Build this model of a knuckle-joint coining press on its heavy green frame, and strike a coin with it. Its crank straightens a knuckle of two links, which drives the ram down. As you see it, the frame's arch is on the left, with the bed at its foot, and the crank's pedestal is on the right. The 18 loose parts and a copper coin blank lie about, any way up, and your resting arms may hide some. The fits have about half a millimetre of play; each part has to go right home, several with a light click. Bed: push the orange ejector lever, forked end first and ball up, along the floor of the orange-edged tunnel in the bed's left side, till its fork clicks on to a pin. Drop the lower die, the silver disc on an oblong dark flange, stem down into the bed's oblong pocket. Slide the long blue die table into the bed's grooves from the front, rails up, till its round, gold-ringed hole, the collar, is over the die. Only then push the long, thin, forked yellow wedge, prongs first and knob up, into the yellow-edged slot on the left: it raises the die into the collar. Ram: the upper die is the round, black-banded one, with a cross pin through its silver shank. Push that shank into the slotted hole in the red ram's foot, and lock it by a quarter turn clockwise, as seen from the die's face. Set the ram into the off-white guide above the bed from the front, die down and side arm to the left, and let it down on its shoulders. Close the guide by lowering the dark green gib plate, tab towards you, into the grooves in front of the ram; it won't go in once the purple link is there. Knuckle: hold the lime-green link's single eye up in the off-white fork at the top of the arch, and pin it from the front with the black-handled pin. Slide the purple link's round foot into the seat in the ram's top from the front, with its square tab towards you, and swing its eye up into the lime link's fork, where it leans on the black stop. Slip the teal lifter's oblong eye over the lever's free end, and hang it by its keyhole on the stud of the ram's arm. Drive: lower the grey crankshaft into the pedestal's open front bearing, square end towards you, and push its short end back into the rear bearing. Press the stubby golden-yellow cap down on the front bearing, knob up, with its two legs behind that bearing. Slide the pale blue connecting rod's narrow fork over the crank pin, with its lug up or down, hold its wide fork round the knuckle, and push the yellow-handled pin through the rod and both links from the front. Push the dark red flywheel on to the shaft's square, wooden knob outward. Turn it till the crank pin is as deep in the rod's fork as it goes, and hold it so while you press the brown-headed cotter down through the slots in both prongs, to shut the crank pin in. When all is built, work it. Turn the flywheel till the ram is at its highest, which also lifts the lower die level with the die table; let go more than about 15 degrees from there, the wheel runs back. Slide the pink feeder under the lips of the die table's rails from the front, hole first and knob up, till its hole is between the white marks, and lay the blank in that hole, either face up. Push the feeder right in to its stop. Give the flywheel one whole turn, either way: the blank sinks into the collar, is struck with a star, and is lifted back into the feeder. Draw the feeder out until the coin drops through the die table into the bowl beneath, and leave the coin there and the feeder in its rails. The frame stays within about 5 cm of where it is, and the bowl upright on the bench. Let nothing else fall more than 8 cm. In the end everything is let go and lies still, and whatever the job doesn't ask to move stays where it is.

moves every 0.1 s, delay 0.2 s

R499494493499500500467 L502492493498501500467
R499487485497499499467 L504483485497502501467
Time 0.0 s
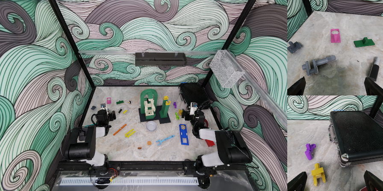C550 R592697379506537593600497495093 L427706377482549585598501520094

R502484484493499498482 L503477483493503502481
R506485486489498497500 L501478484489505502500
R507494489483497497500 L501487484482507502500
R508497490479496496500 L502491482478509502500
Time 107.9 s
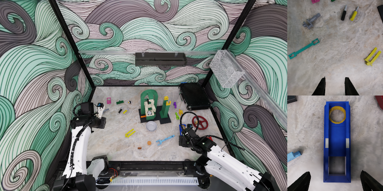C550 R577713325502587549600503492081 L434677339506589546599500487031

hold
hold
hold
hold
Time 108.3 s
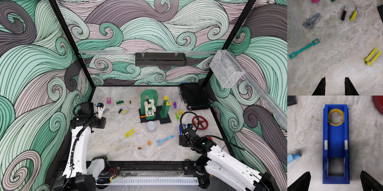C550 R578712326503586551600502492081 L434677339506589546599500487031

R500505502
R501510505
R501513507
R500513508
R496509508
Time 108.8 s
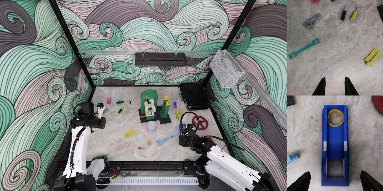C550 R579715327504586551600501491081 L434677339506589546599500487031

R495506508500499503500
R494505508500499503500
R495505506500499503500
R494506504500498503500
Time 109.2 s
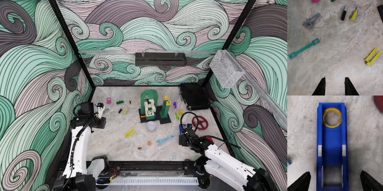C550 R579717329505586551600500490081 L434677339506589546599500487031

R495506503500498503500
R495505503499499503500
R495504503499499503500
R494503503499499503500
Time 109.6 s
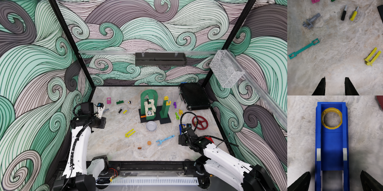C550 R579719330505586551600499491081 L434677339506589546599500487031

R495502501499499503500
R495502500499499503500
R496502499499499503500
R496501499499499503500
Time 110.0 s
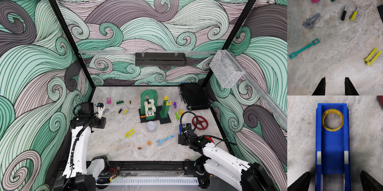C550 R579720330505586551600500491081 L434677339506589546599500487031

R496501499
R497501499
R498501499
hold
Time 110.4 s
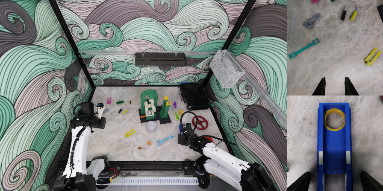C550 R578720330503586551600501491081 L434677339506589546599500487031

hold
R499501499499500501460
R499501499499500500460
R500501499499500500460
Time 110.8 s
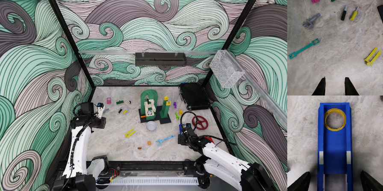C550 R578720330503586551600502491064 L434677339506589546599500487031

R500501499499500500460
R500500499500500500460
R500500499500500500460
hold
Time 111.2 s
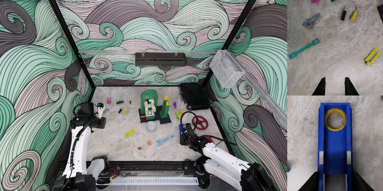C550 R578720330503586551600502491053 L434677339506589546599500487031

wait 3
R501499499
R501496499
R501492499
R501488499
R497473501500499500490
R492459504
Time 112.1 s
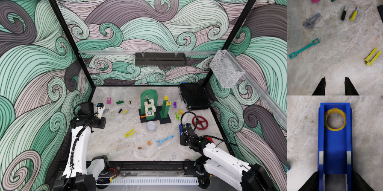C550 R578720329502587550600502492053 L434677339506589546599500487031

R477448509501497501490
R464445509502495501490
R459458508501495500490
R462470507501497499490
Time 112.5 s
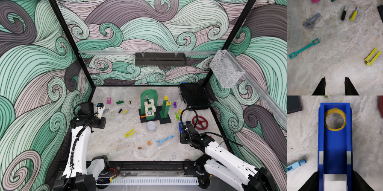C550 R571707331497587549600505497053 L434677339506589546599500487031

R468478509502499498490
R466479513504500499490
R461478517506500500490
R459480518506500501490
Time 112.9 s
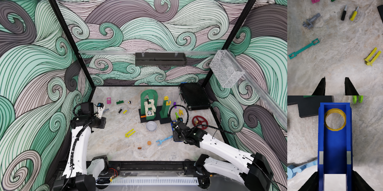C550 R559702330495590544600503505053 L434677339506589546599500487031

R457483515507500501490
R455484513507501501490
R455486512508500501490
R453486512508500501490
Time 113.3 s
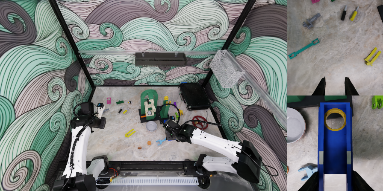C550 R546701331494590542600502510053 L434677339506589546599500487031

R454486513508500501490
R455486513508500502490
R462487517508500502490
R469488520508501502490
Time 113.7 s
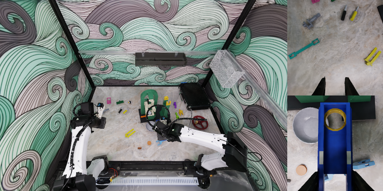C550 R531701331493590542599501514053 L434677339506589546599500487031

R474488523508501501490
R476488522508500502490
R482488518508500502490
R486488518508500501490
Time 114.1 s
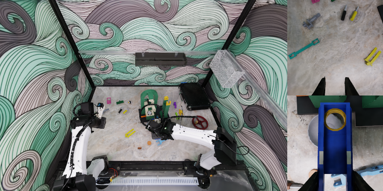C550 R524701334493590543599501514053 L434677339506589546599500487031

R489489519507500501490
R489489521507500501490
R490490521507500501490
R489490522507500501490
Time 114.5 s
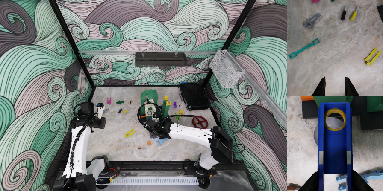C550 R522701336492590543599502515053 L434677339506589546599500487031

R489490522507500501490
R490490520507499501490
R492489517507499501490
R493489515507500501490
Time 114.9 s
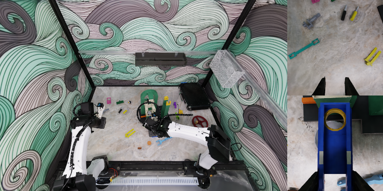C550 R521701338492590544599501515053 L434677339506589546599500487031

R493489514506500501490
R493489514506500501490
R493489514506500501490
R495490512506500501490
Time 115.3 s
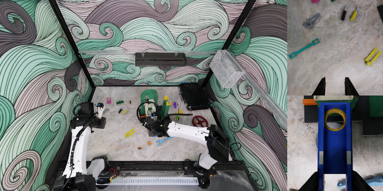C550 R520701339491589544599502516053 L434677339506589546599500487031

R498494509505501500490
R500497505
R500498503
hold
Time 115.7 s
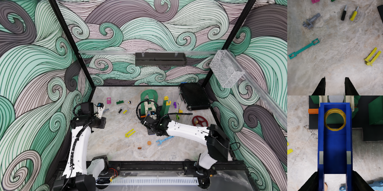C550 R519699342491587548599501516053 L434677339506589546599500487031

hold
hold
hold
R501502502499499499490
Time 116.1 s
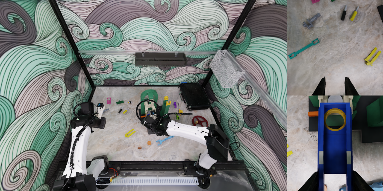C550 R519699342491587549599501516053 L434677339506589546599500487031

R502503504499498497490
R502502504499498497490
R502502504499497497490
R503502504499497496490
R503503503499497496490
R503503501499498497490
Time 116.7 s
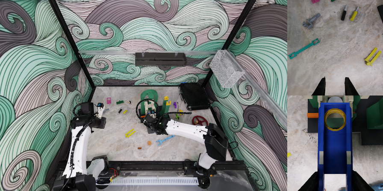C550 R519699344492587549598499517053 L434677339506589546599500487031

R503502499
R503501498
R503501498
R503501498
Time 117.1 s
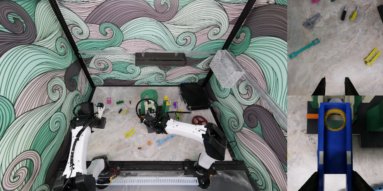C550 R519699345493587549598497519053 L434677339506589546599500487031

R503501498
R503501498
R502501499
hold
hold
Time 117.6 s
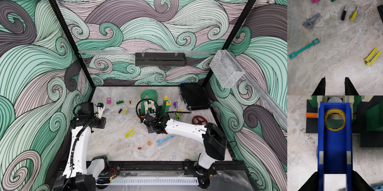C550 R519699345494587549598496519054 L434677339506589546599500487031

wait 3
R500501499
R500503499
R500504499
R500505499
R500506499
R500507499
R500507499
R500508499
R501508499
R501508499
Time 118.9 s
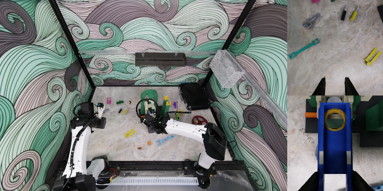C550 R519700345494587549598496519054 L434677339506589546599500487031

R500508498
R498507497
R498506497
R497504498
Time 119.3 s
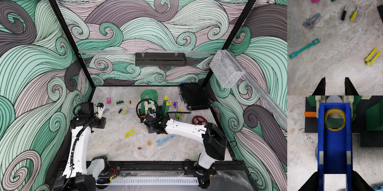C550 R520701345494587549598496519054 L434677339506589546599500487031

R498503498499500501490
R498503498
R499503499499500503490
R499503499499500504490
R500502499499500504490
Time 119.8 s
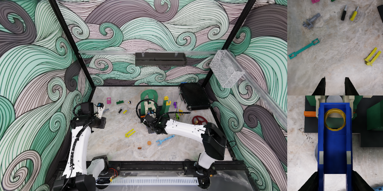C550 R519701345494587549598496519054 L434677339506589546599500487031

R500500498498500504490
R500500496497500503490
R501499495497499503490
R501499495497499502490
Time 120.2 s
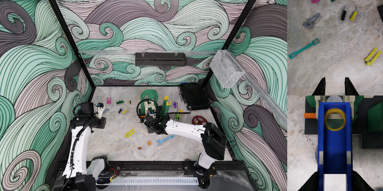C550 R519702346492586550598498518054 L434677339506589546599500487031

R501499495497499502490
R501499495497499501490
R501500495
R501500495
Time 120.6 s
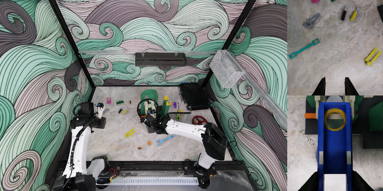C550 R519702346491587549598500518054 L434677339506589546599500487031

R501500496
R501500497
R501501499
hold
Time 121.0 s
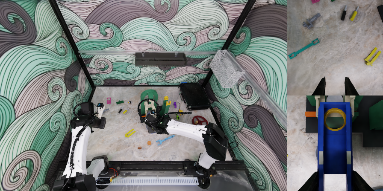C550 R519702345490587548598501519054 L434677339506589546599500487031

hold
R503502495496499498507
R505504491492499497500
R501501498495499498500
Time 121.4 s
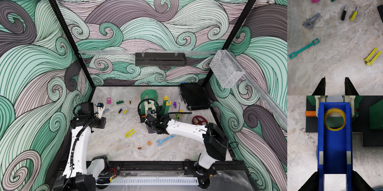C550 R519702345490588547598501519054 L434677339506589546599500487031

R497498505499500500500
R496498508
R496499509
R496499510
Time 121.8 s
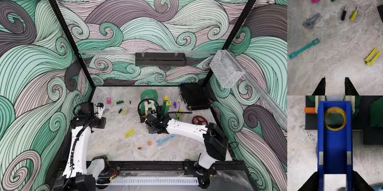C550 R520702344490589545598501519054 L434677339506589546599500487031

R495499512
R495499513
R495499514
R495500514
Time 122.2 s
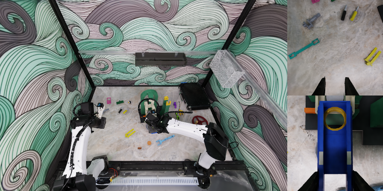C550 R520701345490589544598501520054 L434677339506589546599500487031

R494499515
R494500515
R494500515
R495499515
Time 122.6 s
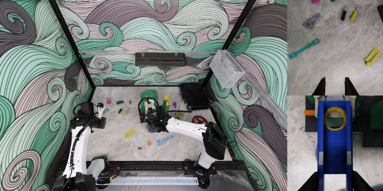C550 R520701346490590543598501520054 L434677339506589546599500487031

R495500515
R495499515
R495499515503501500500
R495499516503502500500
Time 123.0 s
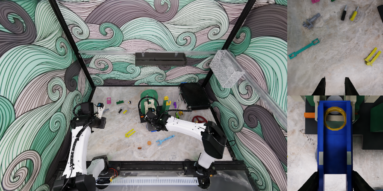C550 R519701348490590543598501520054 L434677339506589546599500487031

R495499515503502500500
R495499514503502500500
R496499512503501500500
R496499511503501500500
